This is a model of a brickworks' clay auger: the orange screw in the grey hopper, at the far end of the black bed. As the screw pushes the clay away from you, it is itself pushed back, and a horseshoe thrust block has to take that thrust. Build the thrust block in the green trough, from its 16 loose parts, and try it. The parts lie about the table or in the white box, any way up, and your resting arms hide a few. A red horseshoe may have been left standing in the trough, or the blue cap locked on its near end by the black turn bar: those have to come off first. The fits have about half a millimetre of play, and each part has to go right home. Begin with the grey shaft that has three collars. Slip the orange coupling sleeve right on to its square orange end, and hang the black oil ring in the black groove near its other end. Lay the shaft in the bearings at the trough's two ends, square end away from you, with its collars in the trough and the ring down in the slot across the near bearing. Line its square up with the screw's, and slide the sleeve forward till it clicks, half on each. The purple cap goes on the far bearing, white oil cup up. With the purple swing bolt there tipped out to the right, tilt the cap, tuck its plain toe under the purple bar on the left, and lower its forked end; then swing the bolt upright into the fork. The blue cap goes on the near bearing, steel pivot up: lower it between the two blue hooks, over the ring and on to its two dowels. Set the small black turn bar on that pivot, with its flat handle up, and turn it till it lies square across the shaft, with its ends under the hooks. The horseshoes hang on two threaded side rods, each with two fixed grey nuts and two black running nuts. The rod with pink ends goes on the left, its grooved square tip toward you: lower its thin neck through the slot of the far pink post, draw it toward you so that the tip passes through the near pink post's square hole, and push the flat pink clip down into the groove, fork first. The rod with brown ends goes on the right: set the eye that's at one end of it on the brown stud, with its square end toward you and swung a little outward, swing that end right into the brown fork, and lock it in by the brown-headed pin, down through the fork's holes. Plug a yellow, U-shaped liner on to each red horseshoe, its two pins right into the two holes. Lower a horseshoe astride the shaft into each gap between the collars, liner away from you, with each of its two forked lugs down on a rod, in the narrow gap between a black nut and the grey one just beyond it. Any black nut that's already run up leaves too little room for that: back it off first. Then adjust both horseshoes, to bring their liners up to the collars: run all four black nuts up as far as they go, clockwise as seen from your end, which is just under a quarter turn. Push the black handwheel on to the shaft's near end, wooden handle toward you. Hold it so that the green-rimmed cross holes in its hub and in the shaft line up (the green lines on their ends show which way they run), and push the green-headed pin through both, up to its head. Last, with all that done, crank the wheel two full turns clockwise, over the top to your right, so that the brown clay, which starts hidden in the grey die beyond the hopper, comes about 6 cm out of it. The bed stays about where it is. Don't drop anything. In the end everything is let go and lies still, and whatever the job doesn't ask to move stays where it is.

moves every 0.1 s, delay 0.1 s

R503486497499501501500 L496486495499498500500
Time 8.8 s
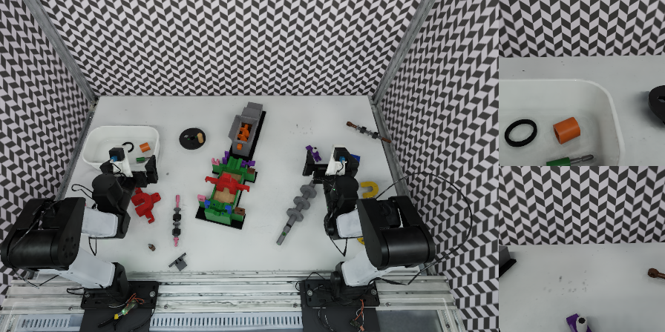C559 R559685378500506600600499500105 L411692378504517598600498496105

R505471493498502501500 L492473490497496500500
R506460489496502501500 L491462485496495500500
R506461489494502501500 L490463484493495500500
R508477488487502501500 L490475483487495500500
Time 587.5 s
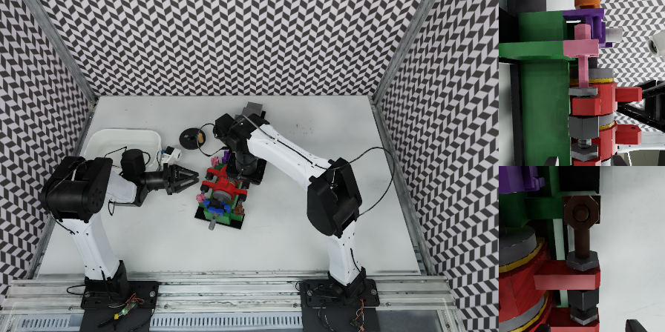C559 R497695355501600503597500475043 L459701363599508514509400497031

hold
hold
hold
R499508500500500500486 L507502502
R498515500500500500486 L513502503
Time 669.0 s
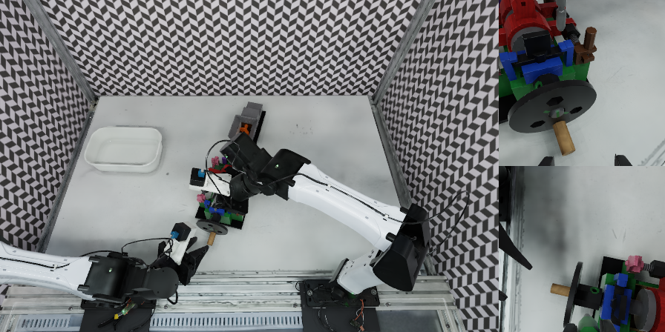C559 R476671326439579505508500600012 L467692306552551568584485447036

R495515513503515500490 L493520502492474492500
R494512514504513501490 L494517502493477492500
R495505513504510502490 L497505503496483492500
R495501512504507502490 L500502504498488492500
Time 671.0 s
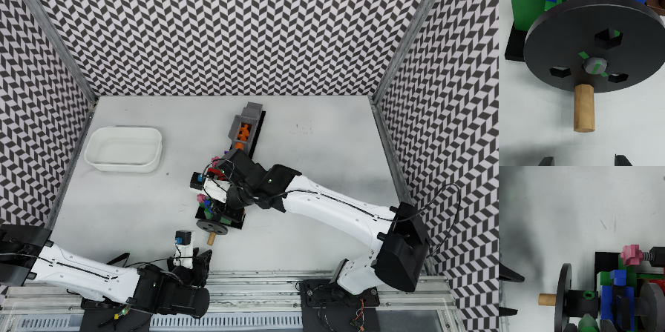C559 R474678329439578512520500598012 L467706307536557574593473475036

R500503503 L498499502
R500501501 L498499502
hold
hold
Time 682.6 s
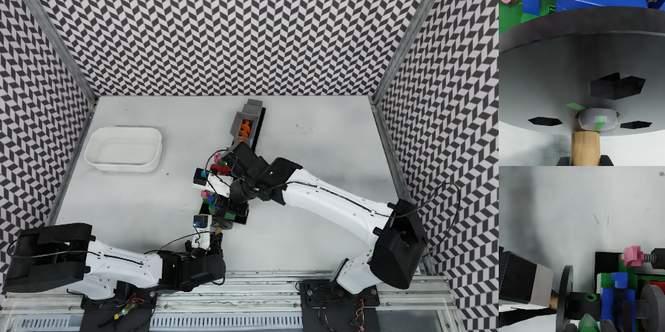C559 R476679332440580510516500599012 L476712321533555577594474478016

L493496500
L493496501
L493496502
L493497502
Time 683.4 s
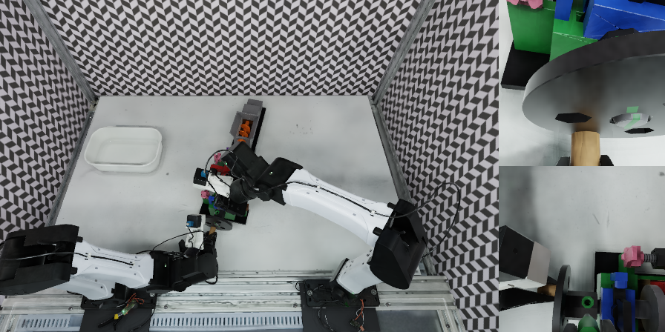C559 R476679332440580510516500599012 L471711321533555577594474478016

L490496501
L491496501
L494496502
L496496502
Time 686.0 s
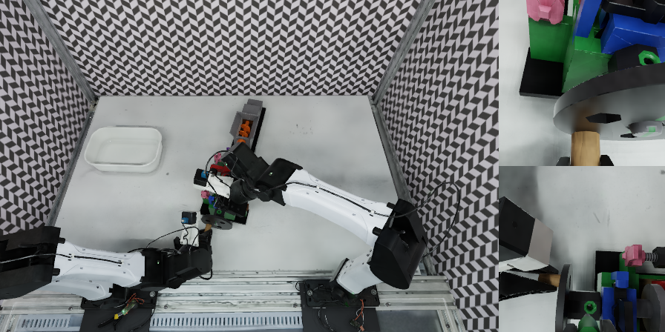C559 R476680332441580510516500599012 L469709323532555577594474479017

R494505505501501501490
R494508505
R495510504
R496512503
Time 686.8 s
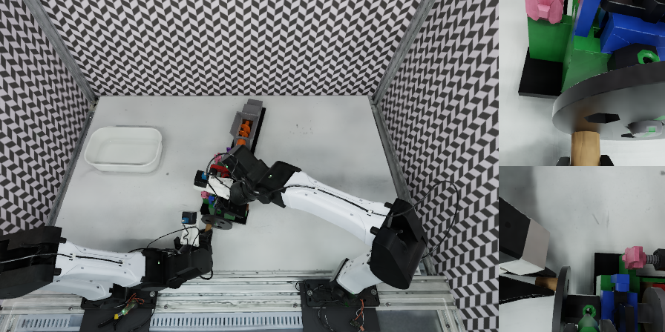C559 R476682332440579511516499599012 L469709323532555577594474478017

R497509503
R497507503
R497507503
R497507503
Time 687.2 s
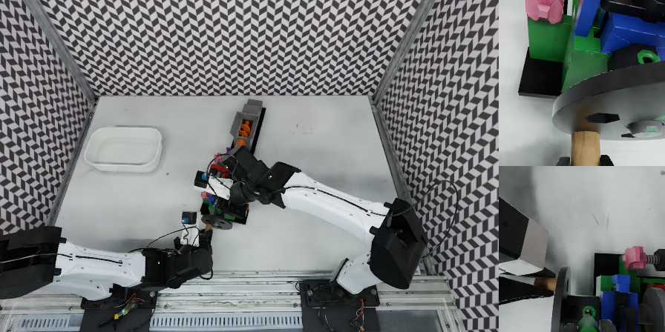C559 R476682332439579511516499599012 L469709323532555577594474478017

R497507503
R498507502
R499505501
R500502501
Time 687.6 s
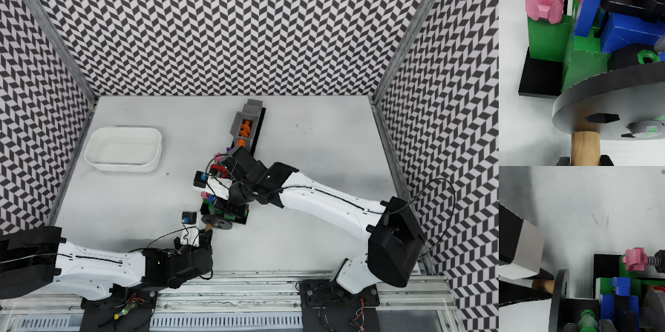C559 R475684333440579511517499599012 L469709323532555577594474478017

hold
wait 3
R500502500
R500504500
R500506500
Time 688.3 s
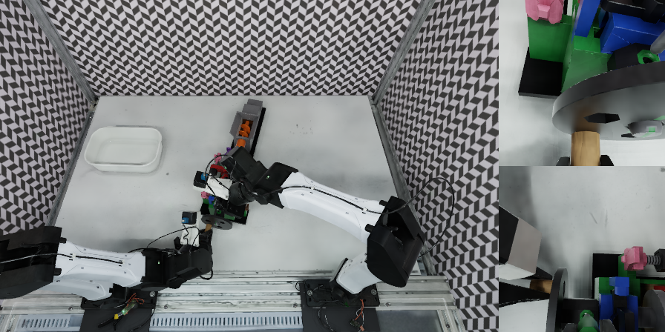C559 R475684333440579512517499598012 L469709323532555577594474478017

R500508500
R500508500
R500507500
R500507500
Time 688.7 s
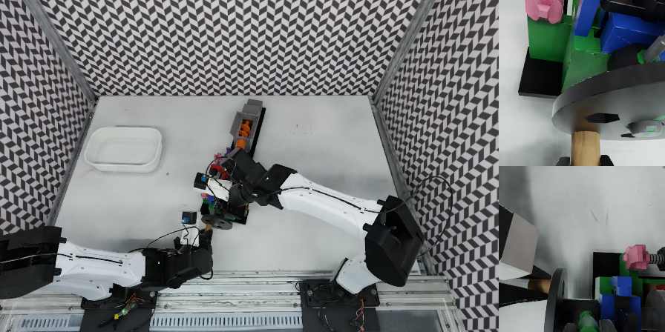C559 R475686333440579511517499598012 L469709323532555577594475478017

R500500500
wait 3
R501500500
R501501499 L500499499
R502501498
R502501498 L499499498
R502501498
R502501498
R502501498
R503501498
R502501499
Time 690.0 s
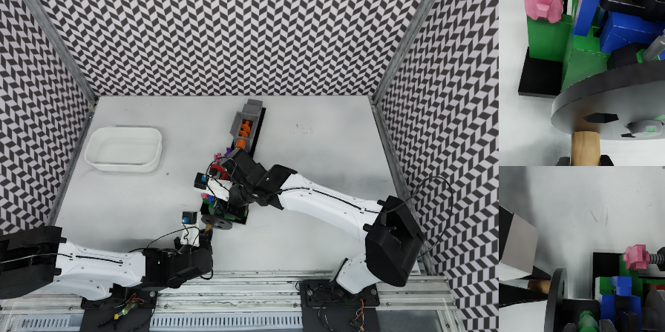C559 R476687333440580511518499598012 L468709323532555577594475479017

R500498499
R500496499
R500496499
R500496500
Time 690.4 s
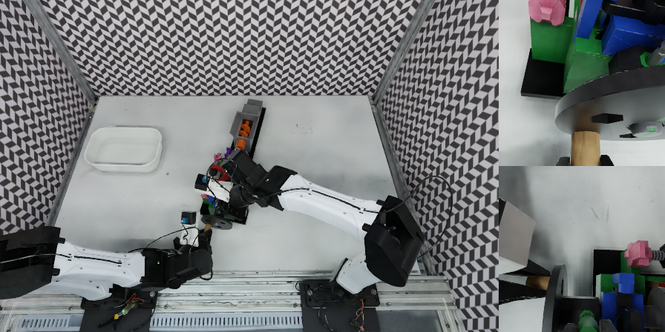C559 R476687333440579512518499598012 L468709323532555577594475479017

R500496499
R500497499
R500497499
R500497500
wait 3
R500501500
R500503500
R500504500
R500506499
R500507499
R500509499
R500511499
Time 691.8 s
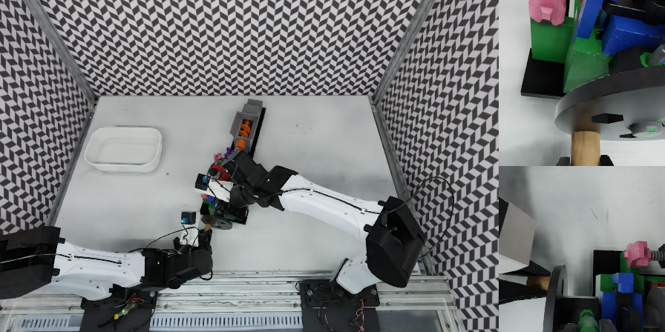C559 R476687333440579512518499598012 L468709323532555577594475479017

R500511500
R500512500
R500512499
R501514499
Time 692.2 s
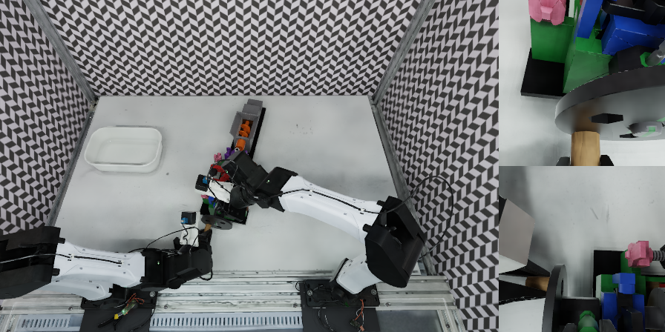C559 R476688332439579512518499598012 L468709323532555577594475479017

R501515500
R501516500
R501518500
R501519500
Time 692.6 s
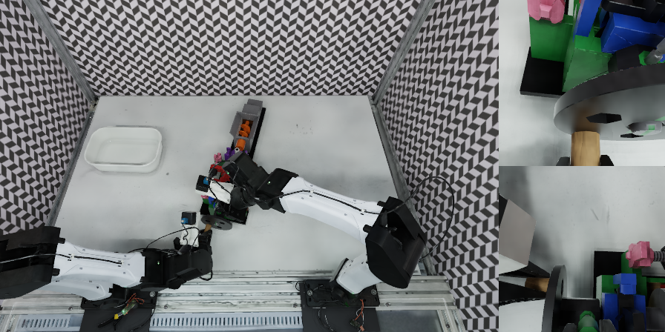C559 R476688332439578512517498598012 L468709322532555577594475479017

R501520500
R501522500
R500500500500500500490
hold
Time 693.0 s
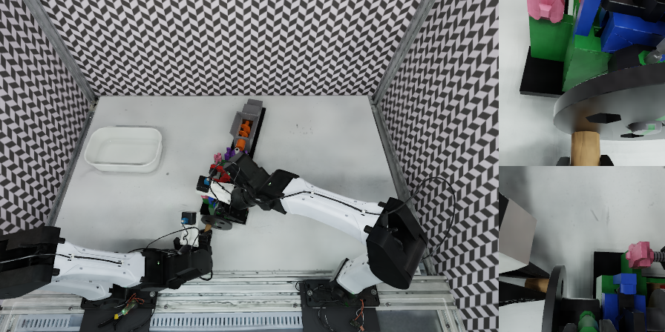C559 R476688332438578513517498598012 L468709322532555577594475479017

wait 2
R500502500
R500504500
R500505500
R500507500
R500508500
R500509500
R500511500
R500512500
R501514500
R501515500
R501517500
R500518500
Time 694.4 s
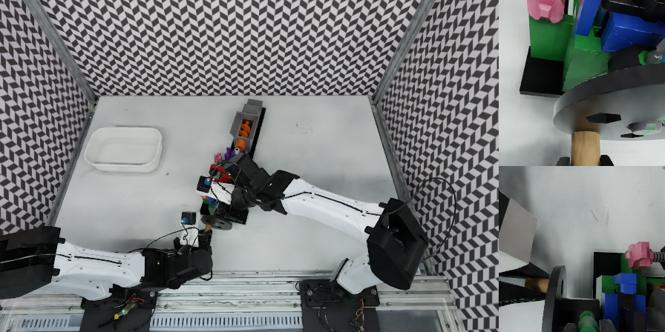C559 R476688332438577513517498598012 L468709322532555577594474479017

R500519500
R500521500
R501522500
R501524500
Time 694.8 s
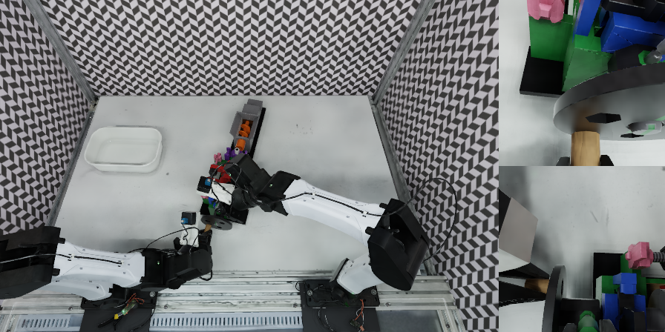C559 R476688332437576513517497598012 L468709322532555577594475479017

R501525500
R501526500
R502527500498500497490
R502529500498500497490
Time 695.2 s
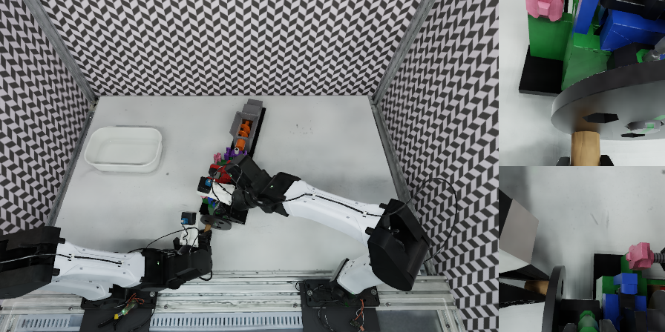C559 R475688332436576513517497598012 L468709322532555577594475479017

R502528500498500497490
R502528500498500496490
R502528500498500496490
R502528500498500496490
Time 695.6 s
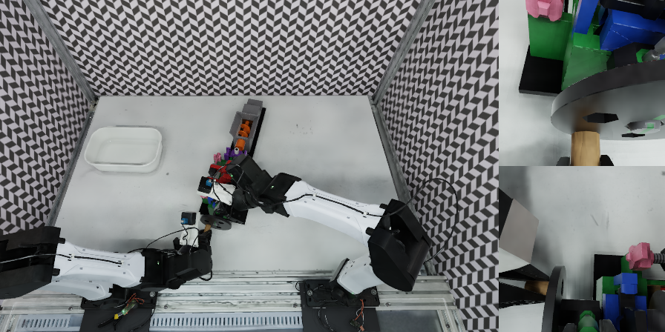C559 R476688332435575513517497598012 L468710322532555577594475479017

R502528500498501496490
R502528500498500496490
R502528500498501496490
R503528500498501496490
R502525500498500495490
R501521501498501495490
R501518500498501495490
R501515501498501495490
R501511502498501494490
R500508502499501494490
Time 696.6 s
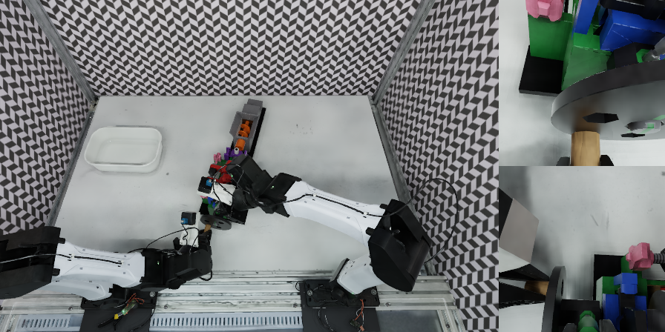C559 R475688332436576513517498599012 L468709322532555577594475479017

R500505502499501495490
R500502501500501496490
R499502501500501496490
R499504501500501497490
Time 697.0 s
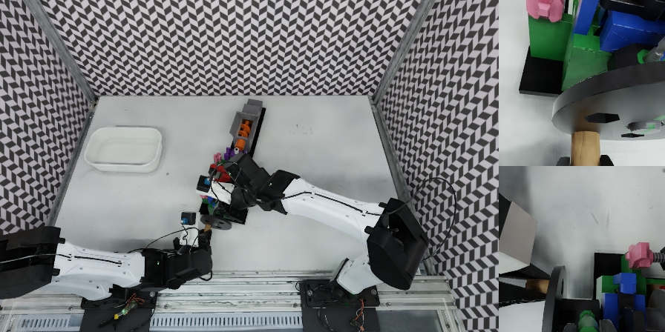C559 R475687332437577513517498598012 L468709322532555577594475479017

R499506501
R500507502
R500507502
R499507502
R499507502
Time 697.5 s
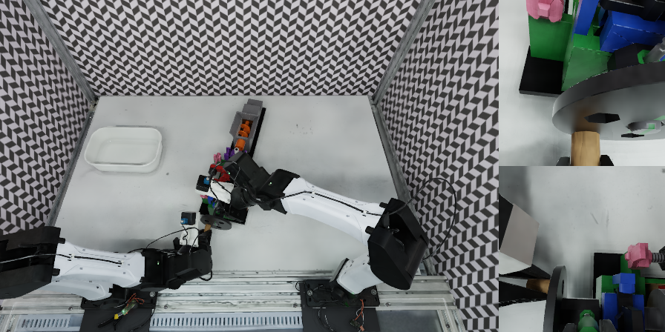C559 R475688332438578513517498598012 L468709323532555577594475479017

R500505501
R500502501
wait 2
R502504499499500498490
R504508497498500497490
R505510496498500497490
R507514495497501495490
R509517494496501494490
R511519493496501494490
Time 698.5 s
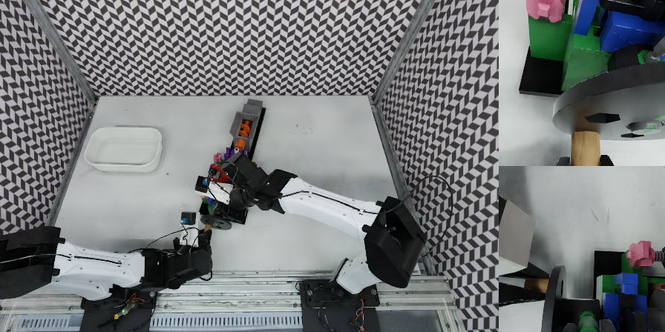C559 R475688332439578513518498598012 L468709323532555577594475479017

R513522492495500492490
R515526491494500491490
R516528490494500490490
R518530489493501489490
R520533488492501488490
R521535487492501487490
R523537486491501486490
R525540485491501485490
R527542484490501484490
R529545483489501482490
R531547482489501481490
R531544482489501482490
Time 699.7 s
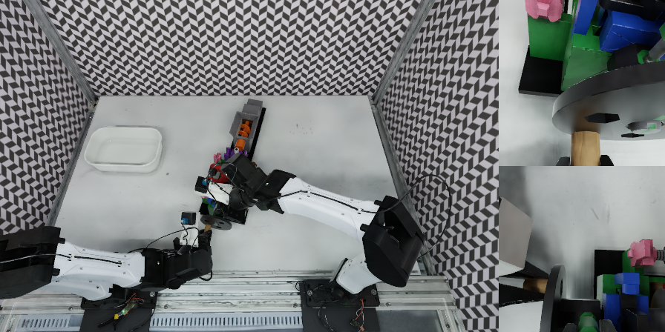C559 R475690332440579512518498598012 L468709322532555577594475479017

R533544481489501482490
R535546480488501480490
R536547479488501480490
R537548478488501479490
R539551477487501478490
R540551477487501478490
R540551477487502478490
R540551477487501478490
R540551477487501478490
R540551477487501478490
R540551477487501478490
R540551477487502478490
R540551477487502478490
R540551477487501478490
R540553477487501478490
R541555476487502478490
R541555476487502477490
R541555476487501477490
R541557476486501477490
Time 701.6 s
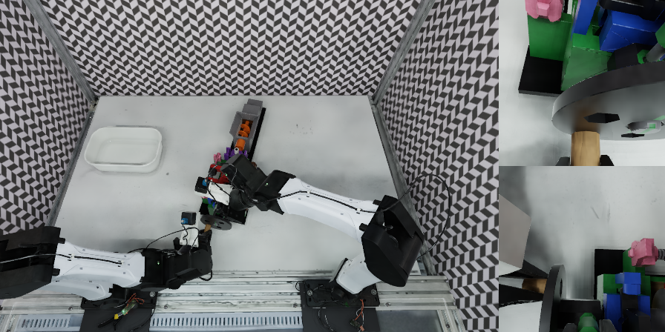C559 R475690332440579512518498598012 L468709322532555577594475479017

R541557476486501477490
R541557476486501477490
R541557476486501477490
R541556476486501477490
R541556476486501477490
R541557476486501477490
R541556476486501477490
R541557476486501477490
R541557476486501477490
R541556476486501477490
R541556476486501477490
R541556476486501477490
R541557476486501477490
R500500500500500500490
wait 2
R502503499
R502503499
R502503499
R507512495497500496490
R512521492495501492490
R517528489493501490490
R521535486492501487490
R525540485491501485490
R529545482490501483490
R532548481489501481490
R535552479488502479490
R536554473485501478490 L499499501
R538557468483500478490 L498498501
R538557468483499478490 L499498500
R538555468483499478490
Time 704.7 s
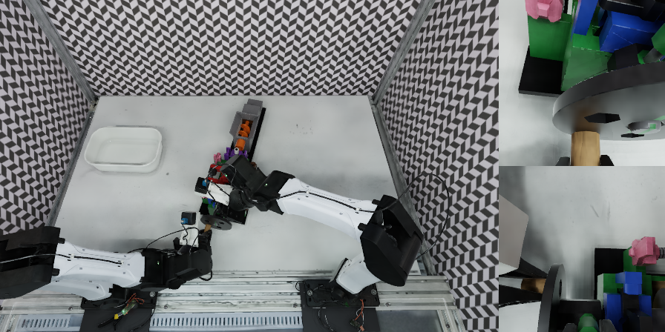C559 R475693332441580512519499598012 L468709322533556577594474478017

R535543470485499481490 L498498501
R532540471486499482490 L497497501
R533540476488500482490 L499499501
R533540480490501482490 L501500500
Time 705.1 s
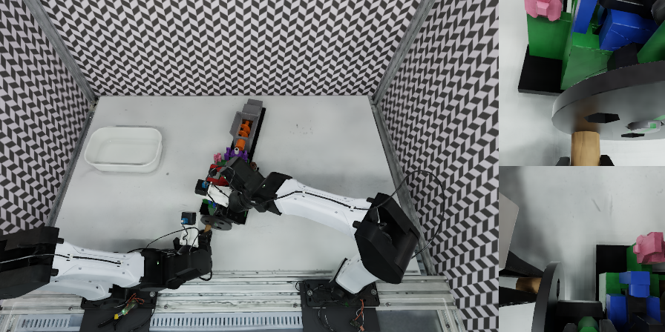C559 R475694332441580512519499598012 L468709322533556576594474478017

R533539484492502482490 L502502500
R534538489493503482490 L503503500
R532537489493502483490 L502503501
R531536489494502484490 L502502501
R530537484492501484490 L500501501
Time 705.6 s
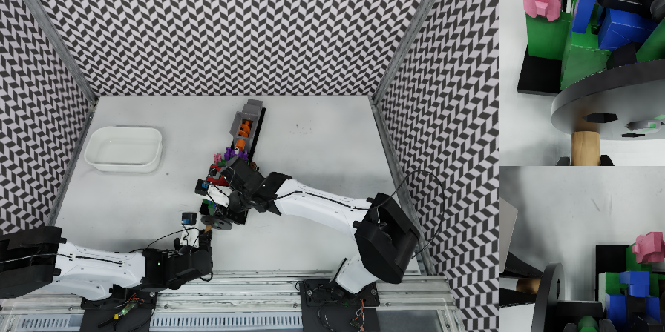C559 R475694332442580512519499598012 L468710322532555577594475478017

R529538480490500484490 L499500501
R530538480490500484490
R531539477489500483490 L499499500
R532540475488500483490 L499498500
R532540473487499483490 L498498501
R533540477488500482490 L499499500
R533540480489501482490 L500500500
